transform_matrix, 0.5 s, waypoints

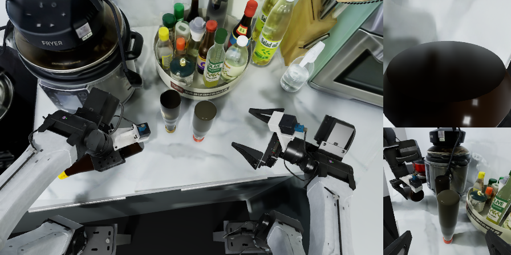R 234 -174 211, 50 86 -13, 87 -50 1, 94. L 218 148 87, 13 -13 -98, -94 -34 -8, 56. Camera 2 -4 802, 37 -7 -93, -3 -100 6
right matrix: 0.057 0.866 0.497 0.234 0.118 -0.500 0.858 -0.174 0.991 0.010 -0.131 0.211; gripper: 0.094
left matrix: 0.327 -0.935 0.134 0.218 -0.931 -0.344 -0.125 0.148 0.163 -0.084 -0.983 0.087; gripper: 0.056

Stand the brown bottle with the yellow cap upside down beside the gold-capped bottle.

right matrix: 0.059 0.866 0.496 0.234 0.119 -0.500 0.858 -0.173 0.991 0.008 -0.132 0.211; gripper: 0.095
left matrix: 0.244 -0.850 0.467 0.259 -0.536 -0.519 -0.666 0.085 0.808 -0.088 -0.583 0.218; gripper: 0.038
